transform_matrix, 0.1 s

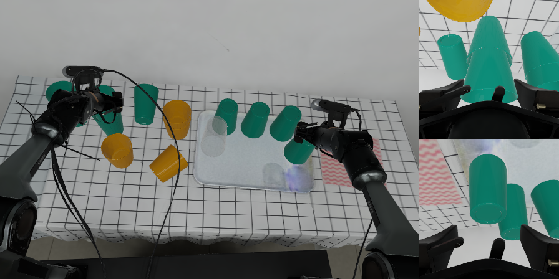R 388 -318 164, 55 -8 -83, 16 99 0, 83. L 448 276 163, 61 5 -79, -8 100 0, 79. Camera 5 10 838, 45 -5 -89, 4 -100 8
right matrix: -0.824 0.155 0.546 0.388 0.132 0.988 -0.082 -0.318 -0.552 0.004 -0.834 0.164; gripper: 0.083
left matrix: -0.787 -0.083 0.611 0.448 -0.065 0.997 0.052 0.276 -0.613 0.001 -0.790 0.163; gripper: 0.079

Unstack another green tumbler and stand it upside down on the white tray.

right matrix: -0.819 0.162 0.551 0.387 0.140 0.987 -0.082 -0.318 -0.557 0.010 -0.830 0.168; gripper: 0.084
left matrix: -0.769 -0.092 0.632 0.450 -0.078 0.996 0.051 0.277 -0.634 -0.010 -0.773 0.177; gripper: 0.038
